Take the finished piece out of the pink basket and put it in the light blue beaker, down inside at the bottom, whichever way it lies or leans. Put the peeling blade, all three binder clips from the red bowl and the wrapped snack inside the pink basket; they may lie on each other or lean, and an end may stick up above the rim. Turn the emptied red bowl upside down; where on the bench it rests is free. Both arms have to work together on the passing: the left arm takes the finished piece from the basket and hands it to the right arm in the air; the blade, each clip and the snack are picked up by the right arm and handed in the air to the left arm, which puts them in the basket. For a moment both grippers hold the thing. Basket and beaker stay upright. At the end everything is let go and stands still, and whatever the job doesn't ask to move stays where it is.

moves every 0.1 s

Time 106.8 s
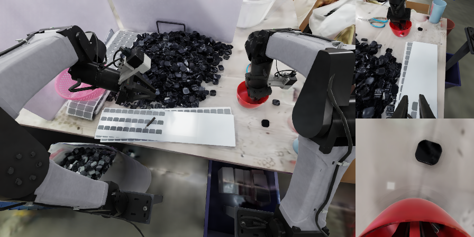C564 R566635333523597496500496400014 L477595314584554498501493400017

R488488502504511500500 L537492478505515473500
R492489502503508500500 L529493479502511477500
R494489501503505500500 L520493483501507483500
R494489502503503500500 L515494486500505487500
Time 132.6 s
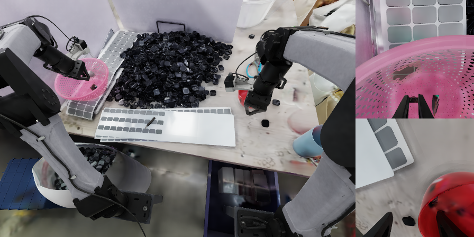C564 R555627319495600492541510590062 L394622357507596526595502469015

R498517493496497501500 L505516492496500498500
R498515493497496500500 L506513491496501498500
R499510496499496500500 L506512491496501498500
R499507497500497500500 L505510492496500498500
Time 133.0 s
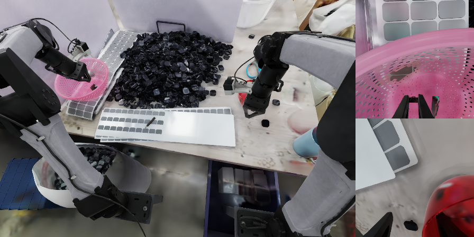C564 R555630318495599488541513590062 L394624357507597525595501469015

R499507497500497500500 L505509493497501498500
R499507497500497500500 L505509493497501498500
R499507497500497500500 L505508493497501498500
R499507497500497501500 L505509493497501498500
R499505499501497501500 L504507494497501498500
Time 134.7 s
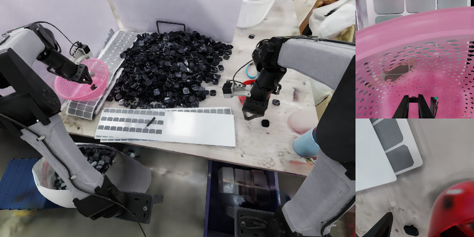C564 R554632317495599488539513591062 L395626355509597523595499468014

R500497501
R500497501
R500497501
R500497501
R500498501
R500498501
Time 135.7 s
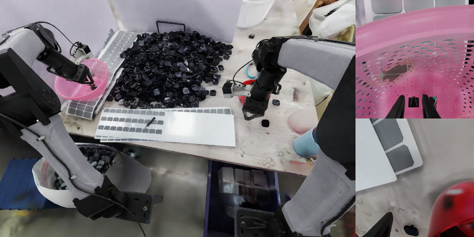C564 R554632317495599488539513591062 L395626355510597522595498468026

R500505500
R500506500498500500500
R501508501
R501509501
R501510503
R502510504
R502510505
R502511505497501501500
R502511505 L498499500
R503511504
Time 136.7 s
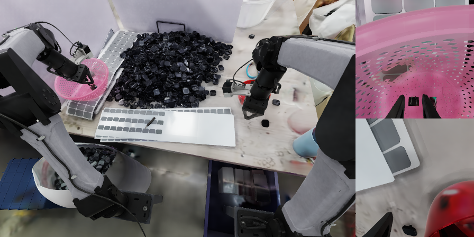C564 R554632318495599488539513591062 L395626355510597522595498468026

R503511502497501500500
R503510502497500500500
R502509500
R502505500
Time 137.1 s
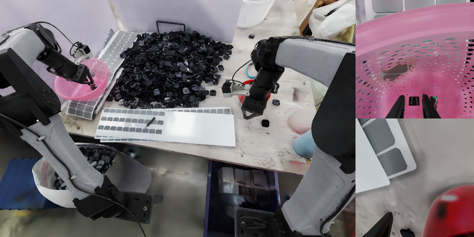C564 R554634319495599487539514591062 L395626355509597522595498468026

R501504499
R500504498
R500504498
R500504498
R500504498
R500502498
R500500498500500500500
R500498498
R500495497501500500500
R499495495
R498495493
R498496492
R498497491500499500500
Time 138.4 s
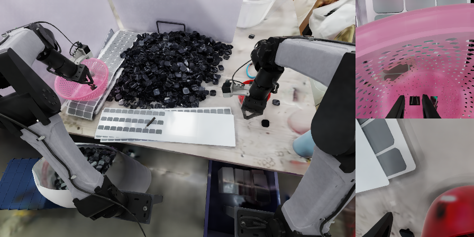C564 R554634319495599487538514591062 L395626355509597522595499468026

R498498491
R499499491498500500500
R499500492
R500502493
R500502493
R500503493
R499503493
R499503493
R499503493
R499503493
R499503493
R500503493
R500503493
R500503493
R500501494
R500498494499500500500
R500495495500500500500
R500491495502501500500
R499491493
R498492491501500500500
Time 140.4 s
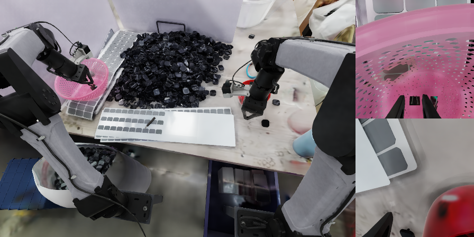C564 R554634318495599487538514591062 L395626355509597522595499468026

R498492491
R498490495501500500500
R499488499
R499487499
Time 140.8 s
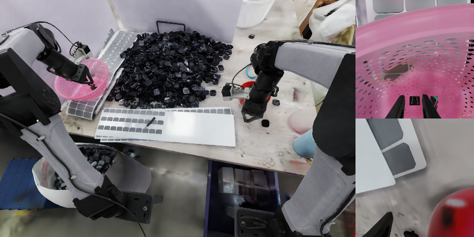C564 R554635316495599485538516591062 L395626355509597522595499468026

R499487499
R499487499
R499487499
R499487499
R499488499
R499489500
R499492500
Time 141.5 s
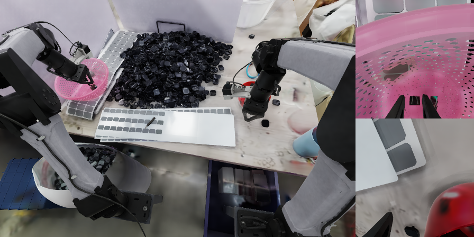C564 R554633316495599488538513592062 L395626355509597522595499468026

R499496499
hold
hold
hold
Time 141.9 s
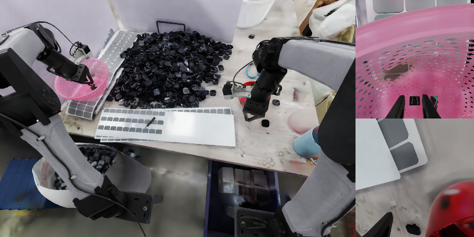C564 R554632316495599487538514591062 L395626355509597522595499468026

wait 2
R500501501
R500502501
R499503500499500500500
R499505500
R499506499
R500507499498500500500
R500508499
R500510499497500500500
R500510499497500500500
R500511499496500500500
R500511499497500500500
R500511499497500500500
R500511500497500500500
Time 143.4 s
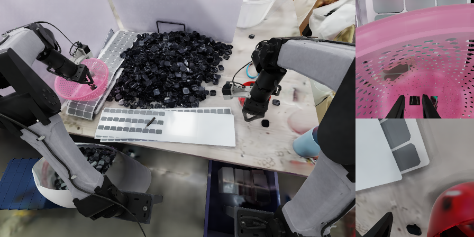C564 R554632315495599487538514592062 L395626355509597522595499468026

R500511500497500500500
R500510500
R500506501
R500501503
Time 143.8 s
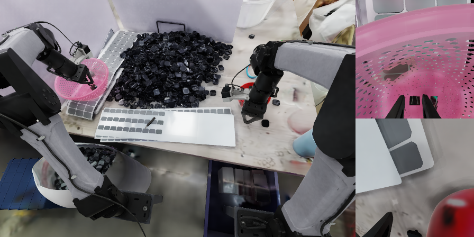C564 R554635315496599483538517591062 L395626355509597522595499468026

R500499503
R500499503
R500499503
R500500502
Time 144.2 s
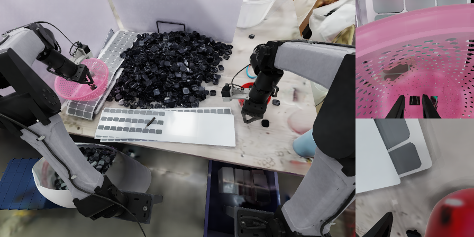C564 R554635315496599484538517591062 L395626355509597522595499468026

hold
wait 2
R501500502 L500490500501500500500
R502500504 L500480500
R503500507501501500500 L501463500503500500500
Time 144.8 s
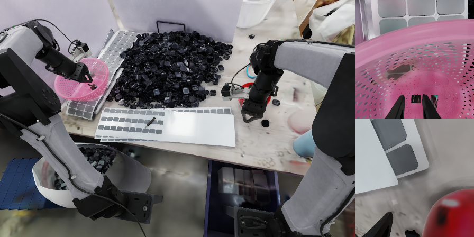C564 R554635316496599484538516591062 L394623356508597524595500468026

R505500509502502500500 L502450498503500501500
R506500509 L506443493503501500500
R507500510502502500500 L510438490503502499500
R507500511502502500500 L523444481502507497500
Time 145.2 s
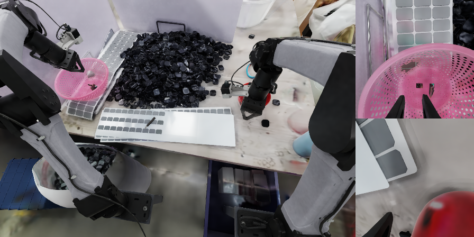C564 R554635319496599486538515591062 L394611358506596528595503468026

R508500510502503500500 L537451473501513494500
R508500508502503500500 L550466465500519491500
R508500506502503500500 L559477464501523489500
R507498504 L565487464501526488500
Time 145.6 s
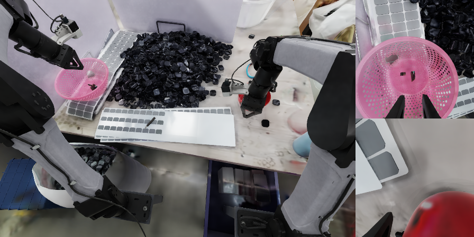C564 R554635321495599487538514591062 L405599349515595527589499455026

R506497503 L565490468503527487500
R506494502502502500500 L563490469506526487500
R506491501503502500500 L562488470508526487500
R505481500506502500500 L561486471510525487500
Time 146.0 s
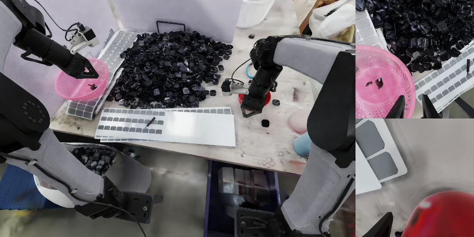C564 R554635321495599487538513591062 L422599339532593521575489435026

R505470499510502500500 L560485474512525487500
R505457500513506499500 L560486474513525486500
R506447501516510499500 L560487474514524486500
R507456505511525498500 L560487474515523486500
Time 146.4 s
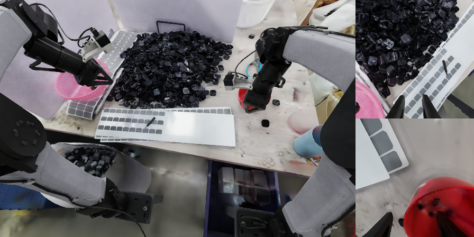C564 R554626321496600496541506591062 L436598332544588519560487421026

R508471504504537498500 L560487474516523485500
R509484504499547498500 L560487475516523484500
R510486505497552497500 L560488474515523482500
R510490504496555497500 L560488474513524479500
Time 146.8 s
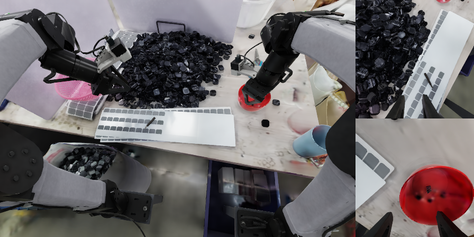C564 R555618325497600502575501566062 L455596323560578516537491408026

R510494503495556497500 L560489472511525476500
R510494501494556496500 L558488473509525473500
R510493503495556496500 L557489471507525470500
R509493502496553495500 L552488473506523469500
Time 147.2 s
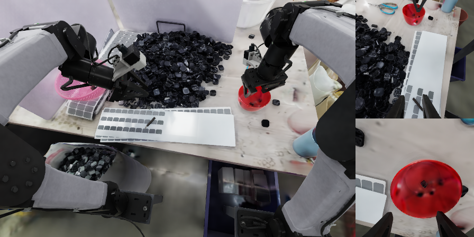C564 R557617328499600499596501526062 L469595317575566507515494401026

R509493501496550495500 L548491472503521469500
R509494499497544495500 L541495474499517472500
R509495499497538496500 L535496475497514474500
R509496498498530496500 L527495479496510478500
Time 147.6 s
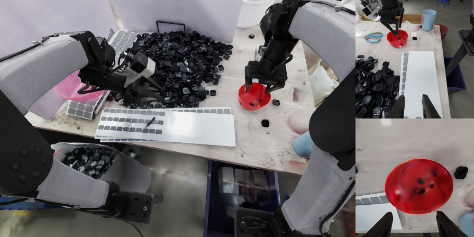C564 R559615329501600496598498480062 L482594313589546493492501400026

R508497499498524496500 L521494481496507481500
R508498498498517497500 L516495484494504486500
R508498498499512497500 L512496485493502488500
R507498497499508497500 L509497488492501491500
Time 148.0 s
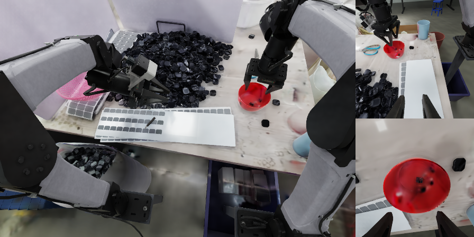C564 R559615330502600495594496465062 L486593311592538490487506401026

R507498498499505497500 L507499488491500493500
R507498498499504498500 L506500489491500494500
R507499499500503498500 L505500489491500494500
R506500499 L505500490491500494500
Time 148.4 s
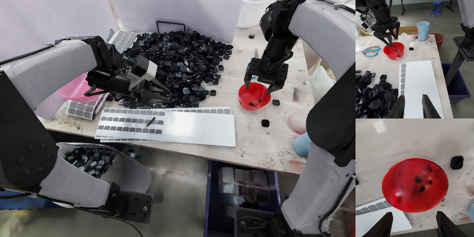C564 R560614329503600494593495462062 L486593311593536490487506401026

R503500499 L505500490491500494500
R502500499 L504500491492500496500
L503499494494500497500
L501498497497500498500
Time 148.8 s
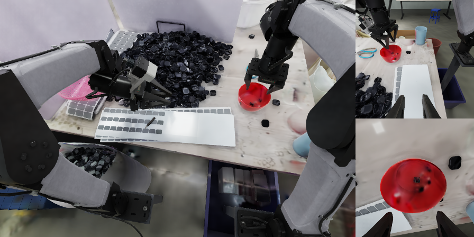C564 R560614329504600494592494462062 L487593308594532487487500401026

hold
hold
hold
hold
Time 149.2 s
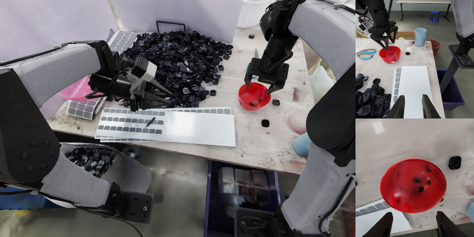C564 R560614329504600494592494462062 L488593308594531487487499401026

hold
R502510517512506501462
R504520534525512502462
R504529523519512502480
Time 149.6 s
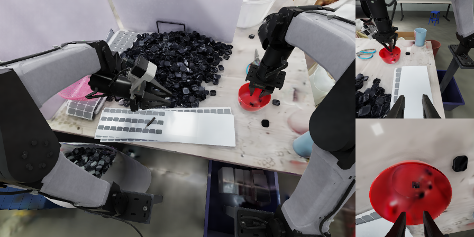C564 R561623328504600496590495457025 L488593308594531487487499401026

R503525514513509502500
R501516510507504502500
R499515504501502502500
R498510505
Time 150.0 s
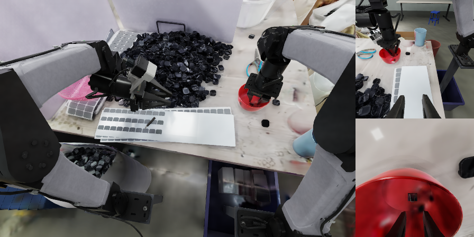C564 R562629328504600497588495452025 L488593308594531487487499401026

R497511505500500502500
R497511505
R497510505
R497507506
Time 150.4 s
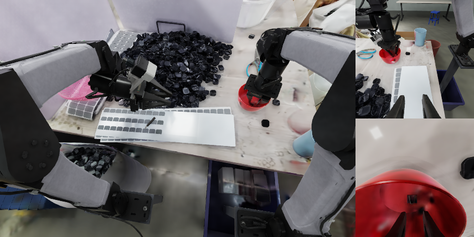C564 R562631327504600496588495452025 L488593308594531487487499401026

R497505506
R497504506
R498502506
R498501504
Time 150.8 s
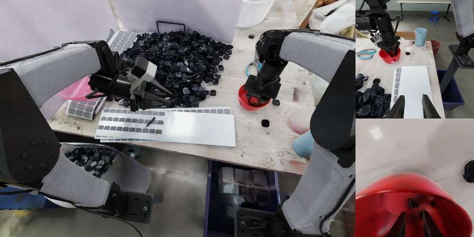C564 R562632328503600496588495452025 L488593308594531487487499401026

R498500503
R499499502
hold
hold
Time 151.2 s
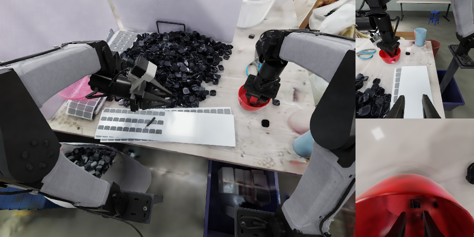C564 R562632329502600497588496452025 L488593308594531487487499401026

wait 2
R500500500
R500502499499501500500
R499504498
R499507497498502500500
R499508498498502500500
R499509498497502500500
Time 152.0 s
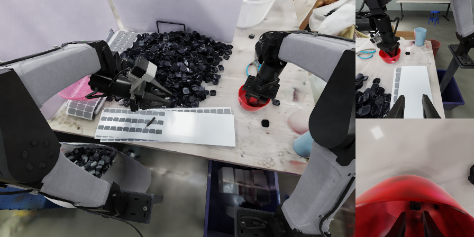C564 R562634328502600495588496452025 L487593308594531487486499401026

R499508498498502500500
R499506499
R499503500499502500500
R499503500
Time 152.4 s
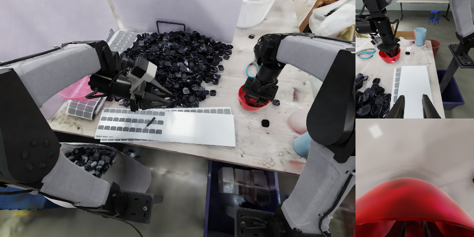C564 R562636328502600494587495451025 L487593308594531487486499401026

R499503499
hold
hold
hold
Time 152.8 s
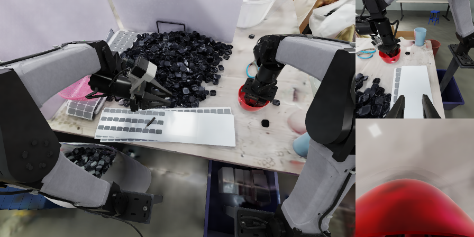C564 R562636328502600493587495451025 L487593308594531487486499401026

R499500500500501500487
R500499500500501500487
R500500500500501500493
hold
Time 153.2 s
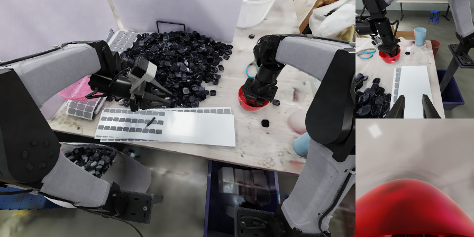C564 R562636328502600493587495450015 L487593308594531487486499401026

hold
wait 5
R500497501 L504500500
R500495501501499500500 L507500500
R499483503505499500500 L514500499
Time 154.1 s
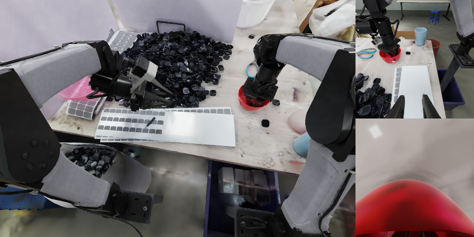C564 R562636328502600494586495450015 L488593309594531487486499401026

R499471503508499500500 L519499497
R499449506514499499500 L522497495
R499427509520499499500 L521493495
R492421503522490504500 L521490497503498499500
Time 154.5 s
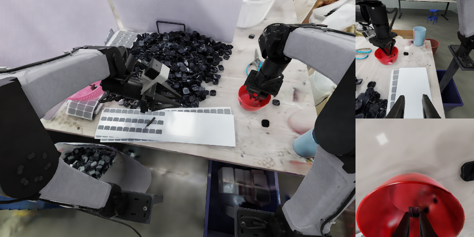C564 R562625331502600505587501450015 L494595307593532485485496401026

R485427495519481508500 L521491498503498498500
R477450484513468514500 L522491499503498498500
R472471476508458517500 L522492500503498498500
R468484470507452518500 L522491500503498498500
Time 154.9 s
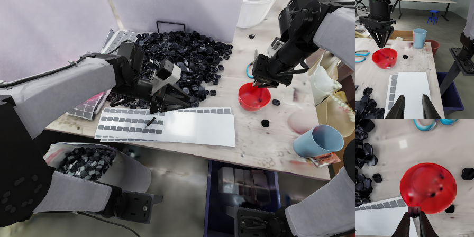C564 R557609330486597519595519474015 L501595306594532485486495401026

R464485469510449519500 L522491500504498499500
R460479470516449520500 L519490501504499499500
R460473472521449522500 L516489502505499498500
R460471472525451522500 L509490502505498498500
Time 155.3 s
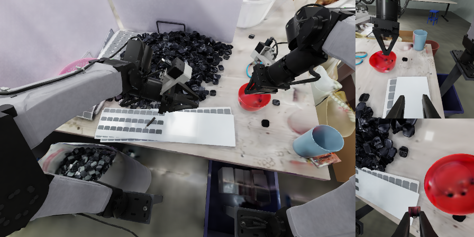C564 R548607323459590516591537519015 L506595306593532484486493401026

R460472472528452523500 L505491501505498498500
R460473471531454523500 L502491499505499498500
R459472472535456524500 L502490498506500498500
R460470473539460524500 L502490497506500498500
